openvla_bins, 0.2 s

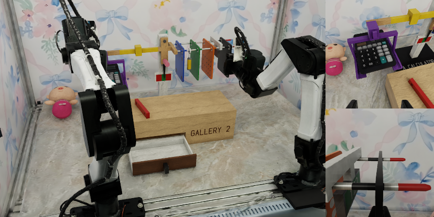R 265 -210 1303, -24 -59 77, 97 -12 21, 5. L -209 -139 1017, 4 -4 100, 100 2 -4, 44. Camera 701, 0 -87 -49

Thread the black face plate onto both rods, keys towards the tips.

124 128 128 128 128 128 12 128 128 128 128 128 128 122
